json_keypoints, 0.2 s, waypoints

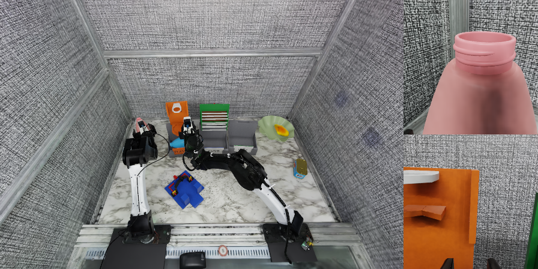R 481 135 239, 97 11 23, 11 -99 3, 25. L 602 457 67, 86 52 1, 52 -86 0, 93. Camera -156 56 856, 66 1 -75, -1 -100 -2
{"right": {"points": [365.2, 121.8, 211.4, 478.9, 157.4, 238.5, 483.7, 112.3, 239.7]}, "left": {"points": [499.1, 394.9, 66.4, 631.0, 408.4, 67.4, 572.7, 505.3, 67.3]}}

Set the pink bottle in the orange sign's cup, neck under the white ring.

{"right": {"points": [365.2, 121.7, 211.5, 478.8, 157.7, 238.3, 483.7, 112.0, 239.6]}, "left": {"points": [499.4, 395.2, 65.8, 631.5, 407.9, 65.7, 573.6, 505.2, 66.1]}}
